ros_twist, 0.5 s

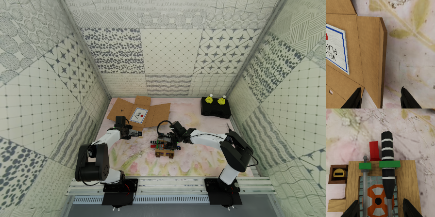R 240 34 59, 5 61 -79, 100 -9 0, 56. L 342 304 47, 49 -8 -87, -86 13 -50, 49. Camera -94 53 859, 63 0 -77, 0 -100 0

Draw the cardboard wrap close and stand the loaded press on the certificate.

right_twist: {linear: {x: -0.001, y: 0.000, z: 0.000}, angular: {x: 0.00, y: 0.00, z: 0.00}}
right_gripper: {position: 0.056}
left_twist: {linear: {x: -0.001, y: 0.000, z: -0.001}, angular: {x: 0.00, y: 0.00, z: 0.00}}
left_gripper: {position: 0.050}
